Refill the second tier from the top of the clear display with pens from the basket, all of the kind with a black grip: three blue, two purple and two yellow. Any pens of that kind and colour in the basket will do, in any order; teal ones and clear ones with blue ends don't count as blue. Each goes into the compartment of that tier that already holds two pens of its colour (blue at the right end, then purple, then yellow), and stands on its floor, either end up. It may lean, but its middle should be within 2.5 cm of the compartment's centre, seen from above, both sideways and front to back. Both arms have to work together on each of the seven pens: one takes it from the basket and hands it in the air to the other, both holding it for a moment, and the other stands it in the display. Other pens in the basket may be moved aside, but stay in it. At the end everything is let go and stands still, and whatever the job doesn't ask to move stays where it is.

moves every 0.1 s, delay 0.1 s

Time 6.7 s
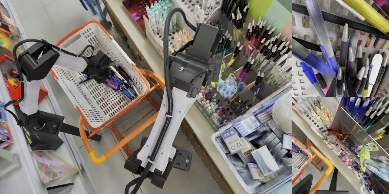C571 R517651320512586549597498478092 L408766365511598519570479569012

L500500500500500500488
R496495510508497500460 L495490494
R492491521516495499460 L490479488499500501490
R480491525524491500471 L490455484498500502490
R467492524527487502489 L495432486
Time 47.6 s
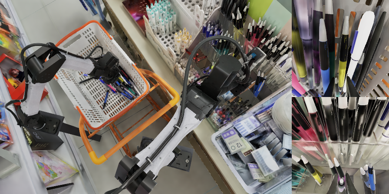C571 R559658320574544551557501418010 L422765361522596515569474567016

L472466519511504510500
L476476521509502508500
L479484518507500506500
L486485514506500503500
L492485510505500502500
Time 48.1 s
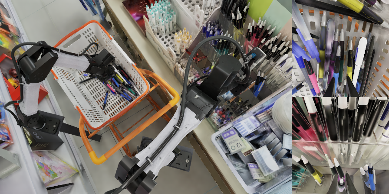C571 R559658320574544551557501418010 L414760365511597520575479563016

L494485507504500501500
L495485506504500500500
L496485506504499500500
L495485506503499500500
L496486506503499500500
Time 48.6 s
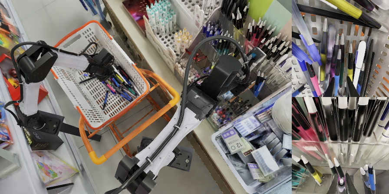C571 R559658320574544551557501418010 L413760365510597521575479562016

L498490505
L498496501
L498500498
L499501498
hold
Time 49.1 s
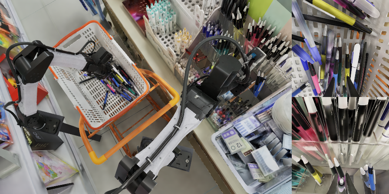C571 R559658320574544551557501418010 L412757367509597523575478562016

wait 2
L505500490497502500500
L510501480495504501500
L518502474494506500500
L527502470494508499500
L528503475494507498500
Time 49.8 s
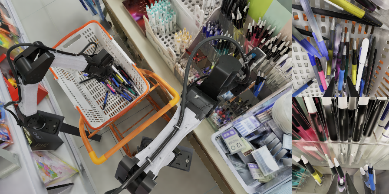C571 R559658320574544551557501418010 L412757361506598519578484560016

L527505483496505497500
L520506491497502497500
L513508493497501498500
L509509494497500499500
L509509495497500499500
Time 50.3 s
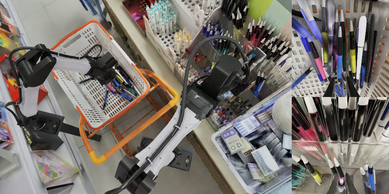C571 R559658320574544551557501418010 L417756357508598517581484556016

L509509495497500499500
L509509495497500499500
L506509494497500499500
L503507495
L502503498
hold
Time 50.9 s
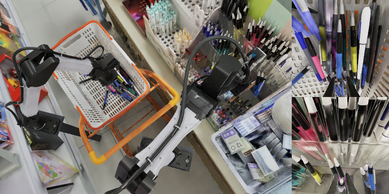C571 R559658320574544551557501418010 L419759356509599514581485556016

hold
hold
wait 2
L500510499499501502500
L501519497498502503500
L500517497498502503500
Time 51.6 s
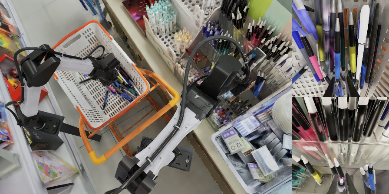C571 R559658320574544551557501418010 L420760356509599513581485556016

L499509497
hold
L502498502
hold
hold
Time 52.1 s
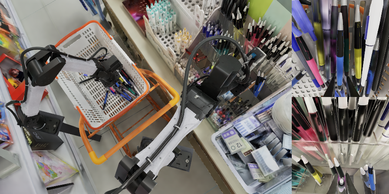C571 R559658320574544551557501418010 L420764355507599512582488556016

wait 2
L500503501
L500507501
L500510501500501501500
L498512501499500502500
L500509501
L500504502
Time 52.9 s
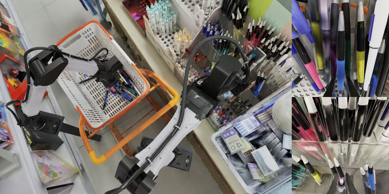C571 R559658320574544551557501418010 L420766355506599511582489556016

L500502501
L500501501
hold
L499502501
L499502501
L499501501
L499501501
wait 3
R500500500499500500514 L499500501500500500484
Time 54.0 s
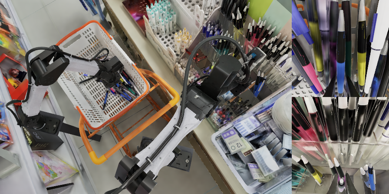C571 R559658320574544551557501418010 L420767355505599510582490556016

R500500500500500500512 L499500501500500500484
R500499500500500500509 L499500500500500500491
L500500500500500500491
L500500500500500500491
hold
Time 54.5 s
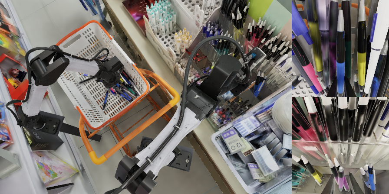C571 R559658320574544551557501418021 L420767355505599510582490556009

R491497494498500501500 L496489496
R483494487496501502500 L492478492500501501491
R471476485500500499500 L491454489499501501491
R465456487505499495500 L493431488499500501491
R454448500513493492500 L505413492
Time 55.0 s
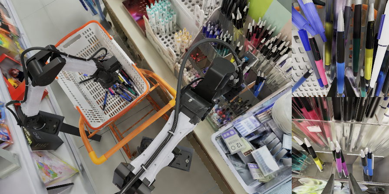C571 R550657315570549551559498420021 L415759352500600506583497556009

R445452512518488491500 L513405492501500495491
R437471526519481493521 L521403492498499490491
R434490534518477495521 L529402493495498485491
R431507537515475497510 L536401493489498478491
R429512537513473497500 L540400492484497472491
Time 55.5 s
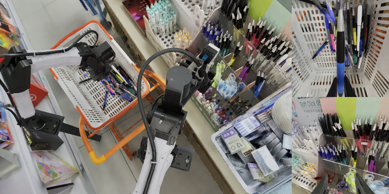C571 R521641326552520583583512445042 L420723348505600500584496555009

R427515531513473496500 L543405493478497466491
R426516527514472495500 L542408496475497462491
R426523520512472494500 L540415496473499460491
R425528516510472492500 L539421492471501460491
R427531511509473491500 L536429491471502463491
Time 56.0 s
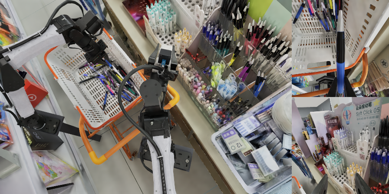C571 R489644337514492599598517488042 L435691350546586476575477562009

R429534509508474490500 L534438492471502465491
R434539506505476490500 L527450492474502471491
R437541503504477489500 L521456492476501476491
R442540505502480489500 L516463494482500482491
R446540508499482489500 L512469496485500486491
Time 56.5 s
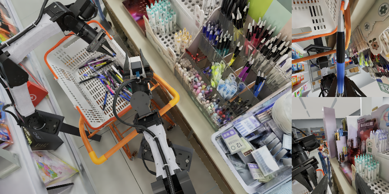C571 R464652338483477596598510519042 L444676349568559457568470567009

R454533517497487490500 L506478497489500491491
R461521522498490492500 L503484499492499494491
R471506522499494495500 L502488500495499496491
R478491519502496498500 L501490501496499496491
R487487511503498500500 L501491501496499497491
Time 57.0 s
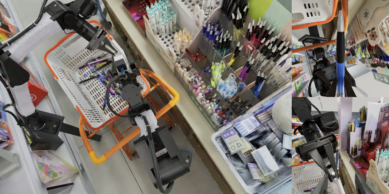C571 R449664345468483593594502533042 L446671348572551453566471569009

R491492506 L500491501496499497491
R494494503 L500493500497499498491
R495494503 L500494500
R495493503 L500496499
R495493503 L500497500
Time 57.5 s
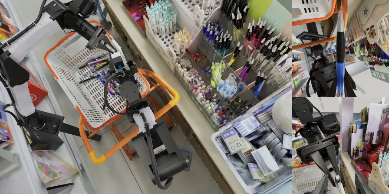C571 R447663347467483593594502534042 L446670349574547452564472571009

R496495502 L500497500
R498498501 L500498500
L500498500
hold
hold
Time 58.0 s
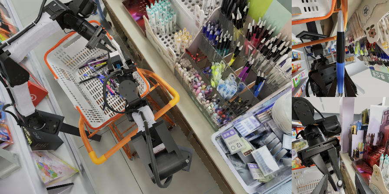C571 R446662348466481592594501535042 L446670349574547452564472571009

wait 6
R499500500500500500460
R499500500500500500460
R500500500500500500482
R501500500500500500491
R501500500500500500491
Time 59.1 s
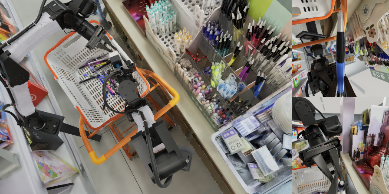C571 R446662347466481592594501535010 L446670349574547452564472571009

R501500500500500500491
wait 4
L499499500500500500517
L499499500500500500517
L499499500500500500513
hold
hold
hold
R509504499495505499491 L492500503500500503500
R518508499491508498491 L484499506500499505500
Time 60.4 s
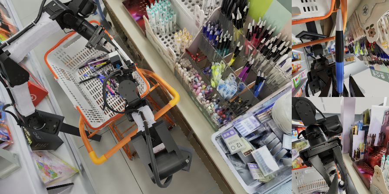C571 R445663347465484592593500536010 L446669348574547452564473571025

R533494493491514500491 L480508513509500508500
R545479489493518502491 L477520517516502511500
R556465486494522505491 L478536510523505517500
R561457485496524507491 L479550504526506522500
R564455483496526507491 L477559497527506527500
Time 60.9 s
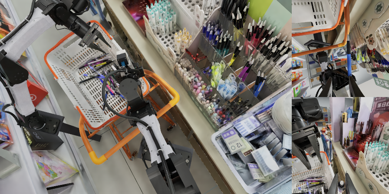C571 R460661343482503598598501518010 L436673353565565461569472567025

R566456481495526507491 L476563493527507530500
R570456477494527508491 L477565492528506531500
R573454473495527509491 L476566495528505532500
R575454469496526509491 L476571495528504531500
R575456467497525509491 L476575495527503530500
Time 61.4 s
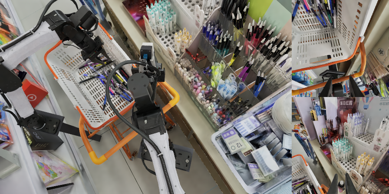C571 R486648335513517598599504486010 L431692349539590481581476553025

R573461465497523509491 L476581495524502526480
R569464464497521508491 L476584496521501523480
R566471465496519507491 L477584497516501518493
R564476468494517506491 L479587496513501515505
R569483472492517504491 L477592494507501513500
